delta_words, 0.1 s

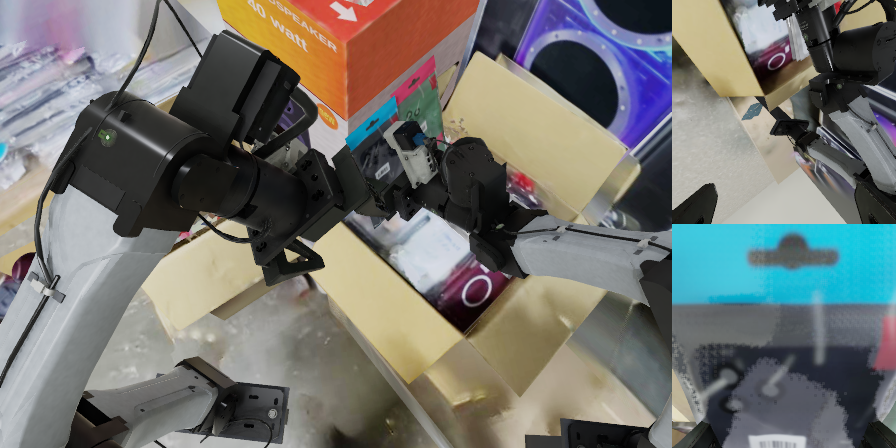R 52 659 382, -68 34 65, 69 1 72, 81. L -4 451 181, 63 78 0, 72 -58 39, 91. Camera 1200, -3 92 39, 100 3 0

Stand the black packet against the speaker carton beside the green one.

R left 1 up 1 away 2 tipaway 0 close 13 L right 0 open 1
